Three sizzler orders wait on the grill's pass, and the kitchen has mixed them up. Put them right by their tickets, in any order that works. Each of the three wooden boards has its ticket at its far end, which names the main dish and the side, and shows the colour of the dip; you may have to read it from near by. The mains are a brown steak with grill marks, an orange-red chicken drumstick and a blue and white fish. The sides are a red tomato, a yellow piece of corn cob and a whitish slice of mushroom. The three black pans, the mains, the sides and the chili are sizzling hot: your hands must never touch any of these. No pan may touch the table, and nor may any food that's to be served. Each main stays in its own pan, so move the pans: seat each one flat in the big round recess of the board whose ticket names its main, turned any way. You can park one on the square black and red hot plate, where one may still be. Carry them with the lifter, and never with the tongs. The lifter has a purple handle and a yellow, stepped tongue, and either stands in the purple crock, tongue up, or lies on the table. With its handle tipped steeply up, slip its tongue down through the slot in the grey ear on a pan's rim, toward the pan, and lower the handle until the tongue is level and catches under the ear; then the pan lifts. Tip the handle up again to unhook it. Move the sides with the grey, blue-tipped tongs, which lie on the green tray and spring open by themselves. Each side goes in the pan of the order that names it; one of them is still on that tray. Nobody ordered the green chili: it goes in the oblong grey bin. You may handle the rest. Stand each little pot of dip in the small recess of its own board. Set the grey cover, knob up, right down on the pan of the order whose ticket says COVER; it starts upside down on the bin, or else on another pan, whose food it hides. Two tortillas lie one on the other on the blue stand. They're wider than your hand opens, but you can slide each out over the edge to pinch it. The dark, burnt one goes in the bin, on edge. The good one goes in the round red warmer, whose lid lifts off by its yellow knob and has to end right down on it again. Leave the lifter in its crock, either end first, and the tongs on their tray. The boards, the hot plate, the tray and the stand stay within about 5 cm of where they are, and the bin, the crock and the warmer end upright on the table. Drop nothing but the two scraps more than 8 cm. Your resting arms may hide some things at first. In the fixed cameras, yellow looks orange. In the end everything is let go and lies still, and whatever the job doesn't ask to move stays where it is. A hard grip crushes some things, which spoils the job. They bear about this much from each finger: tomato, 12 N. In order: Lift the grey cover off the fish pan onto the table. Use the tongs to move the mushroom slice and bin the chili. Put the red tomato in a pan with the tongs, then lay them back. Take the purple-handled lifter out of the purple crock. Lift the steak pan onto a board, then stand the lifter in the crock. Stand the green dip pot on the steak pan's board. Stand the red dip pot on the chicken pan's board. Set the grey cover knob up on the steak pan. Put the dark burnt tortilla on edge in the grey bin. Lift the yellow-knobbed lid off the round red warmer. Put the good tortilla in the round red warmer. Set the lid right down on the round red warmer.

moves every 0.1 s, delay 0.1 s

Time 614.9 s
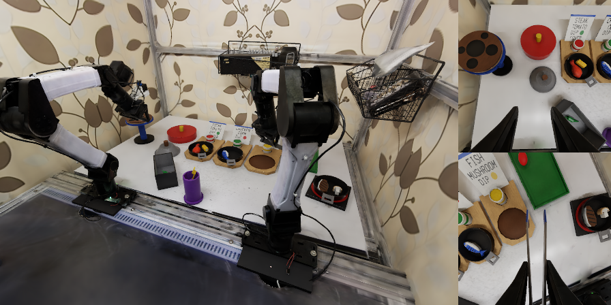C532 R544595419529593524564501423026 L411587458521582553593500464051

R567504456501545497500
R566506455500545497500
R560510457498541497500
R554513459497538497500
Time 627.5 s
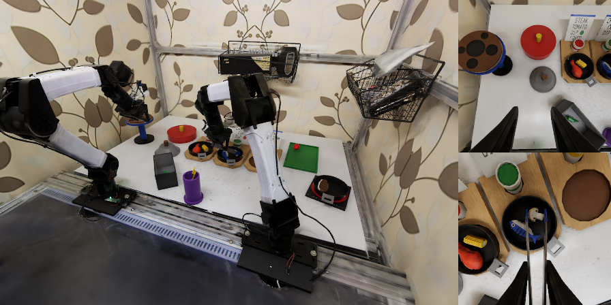C532 R496614445522595523572499431026 L411587458520582553593500465052

hold
hold
R499500499500500500514
hold
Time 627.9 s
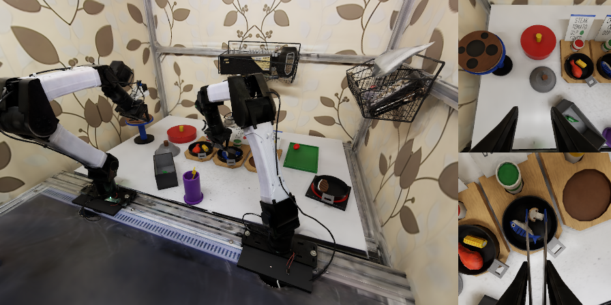C532 R496614445522595523572500431028 L411587458520582553593500465052

R499500500500500500496
R499500500500500500490
R499500500500500500495
hold
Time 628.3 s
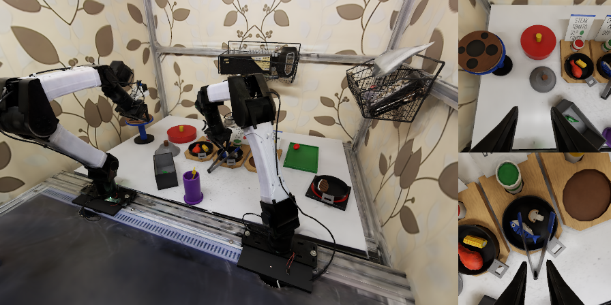C532 R496614445522595523572500431028 L411587458520582553593500465052

hold
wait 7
R499493500503500500500
R498487499507500499500
R497488497512500495514
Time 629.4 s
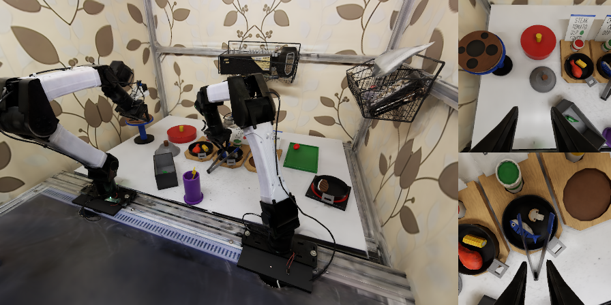C532 R495614445523595523573499431028 L411587458520582553593500465052

R497488496517501491514
R495491496524502485508
R494495498529502480500
R495493499534503478500
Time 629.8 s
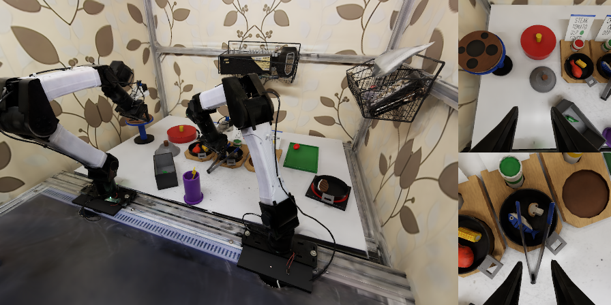C532 R493617441530591530575497433042 L411587458520582553593500465052

R496488501536503478500
R499483505535504481500
R501482507533505484500
R505486507525505488500
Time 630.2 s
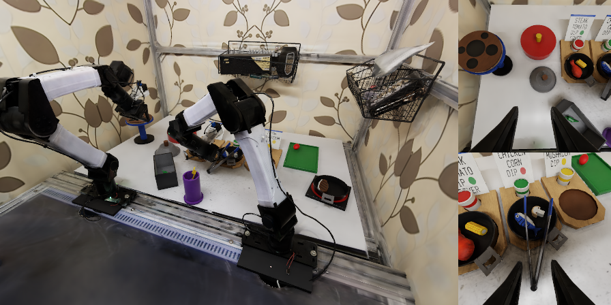C532 R488618437548568555577499436042 L411587458520582553593500465052

R507491505519504490500
R508492504513504494500
R507492503509503496500
R506494502506502497500
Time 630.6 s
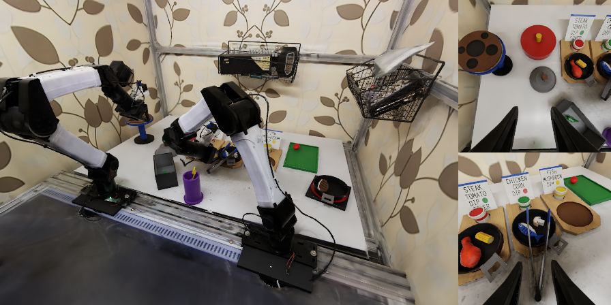C532 R488617437554555564575503434042 L411587458520582553593500465052

R505495502504501497500
R505496501504501498500
R504497500503501498500
R503498500
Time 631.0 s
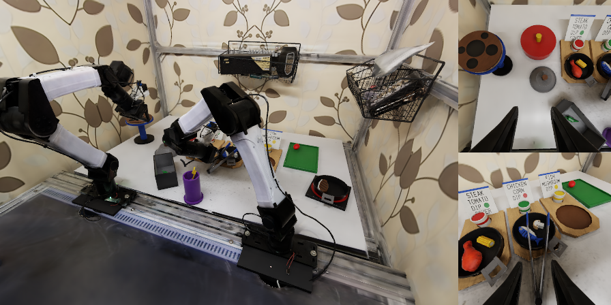C532 R489616438555552565575504433042 L411587458520582553593500465052

R501498501
hold
hold
hold
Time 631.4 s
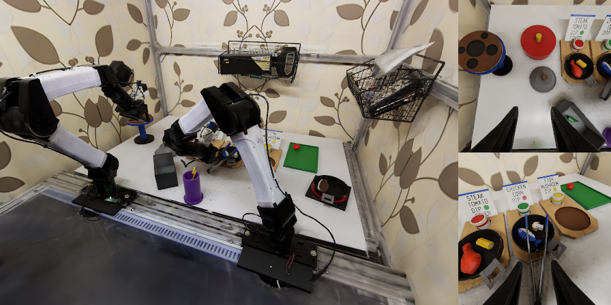C532 R489616438556550566574505433042 L411587458520582553593500465052

R501502501
R502504501
R504509503
R505514504500500501500
R506519506
R505522507500499501500
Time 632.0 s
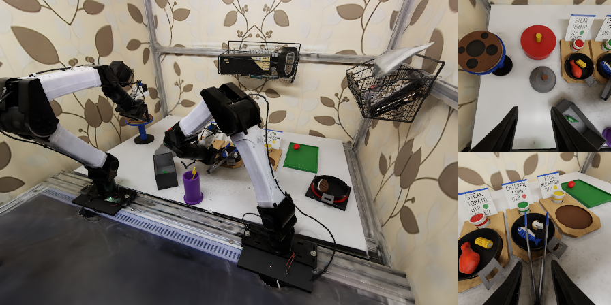C532 R489618438555550566574506433042 L411587458520582553593500465052

R505522508
R504520508
R502516507
R502513506
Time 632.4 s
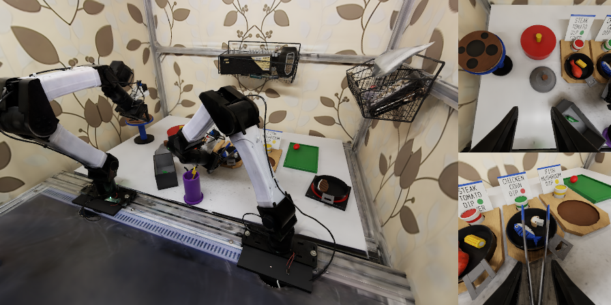C532 R491624439555550567575507434042 L411587458520582553593500465052

R502510504
R503508503
R503506503
R504506502
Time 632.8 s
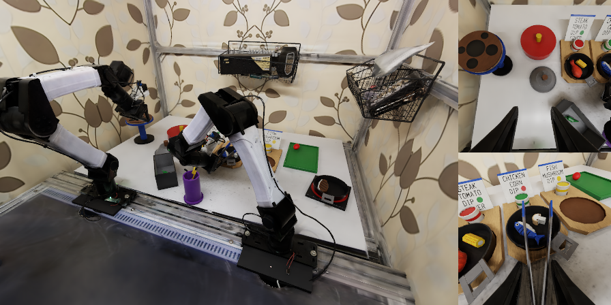C532 R490626440554550568575508434042 L411587458520582553593500465052

R504505502
R504505502
R504505501
R504505501
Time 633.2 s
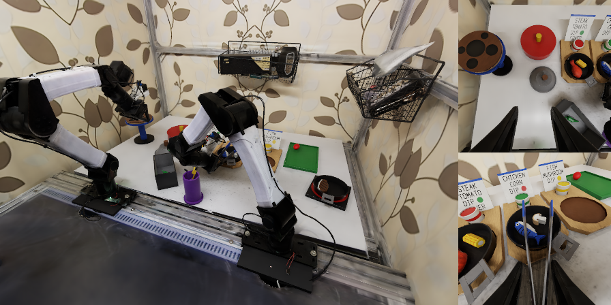C532 R490626440554550568575508434042 L411587458520582553593500465052

R503504501
R502503500
R500502500
hold
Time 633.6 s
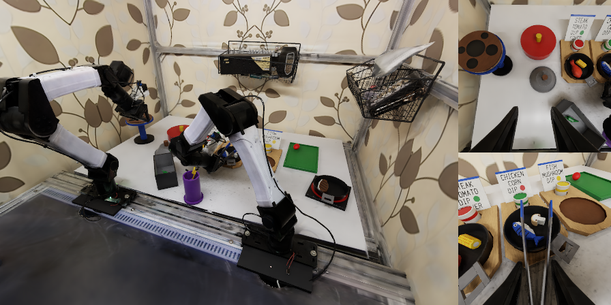C532 R492627440555550567575506434042 L411587458520582553593500465052

hold
hold
hold
R499501500500500501486
R499501500500500501486
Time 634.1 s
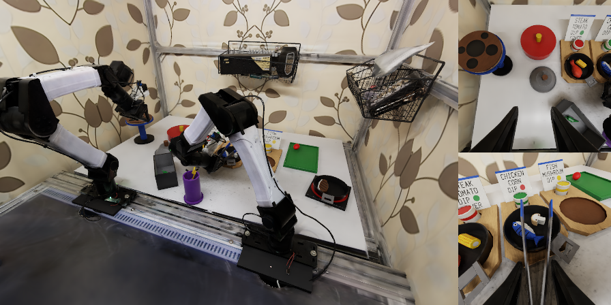C532 R491627440555550567575506434039 L411587458520582553593500465052

R499500500500500500492
hold
hold
hold
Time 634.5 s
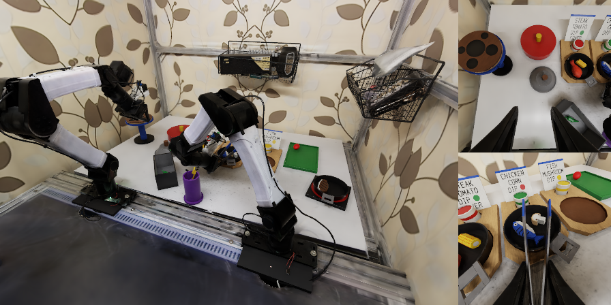C532 R491627440555550567575506434029 L411587458520582553593500465052

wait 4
R499490501502500502500
R497480503505500504500
R496470504506500506500
R496460504508500507500
R498454503506500506500
R502453502503500503500
R517453504497500503500
R531452507493499504500
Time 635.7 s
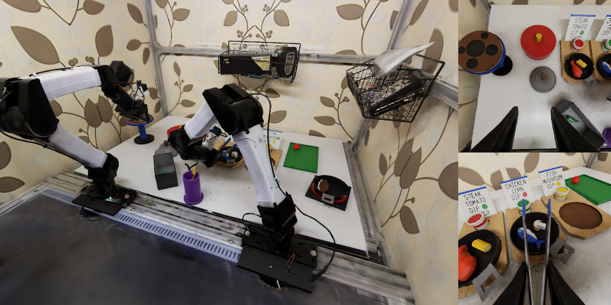C532 R491620441553551568575510434029 L411587458520582553593500465052

R551446511490498508500
R561443512488497510500
R564447511486495511500
R561452510484492511500
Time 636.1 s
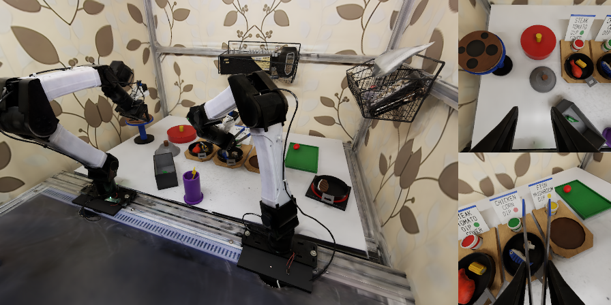C532 R509606445551562560571509431029 L411587458520582553593500465052

R557467512481491512500
R554475514481490513500
R555482514481489514500
R556488512481489515500
